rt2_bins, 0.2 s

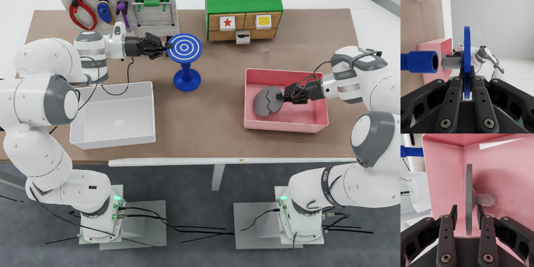R 380 -328 85, 7 83 -56, -5 -56 -83, 34. L 527 110 223, -1 -100 -1, 0 -1 100, 10. Camera -192 -12 1110, 38 1 -92, 0 -100 -1

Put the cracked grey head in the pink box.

0 128 128 128 128 128 128 157 128 128 128 128 128 128 255
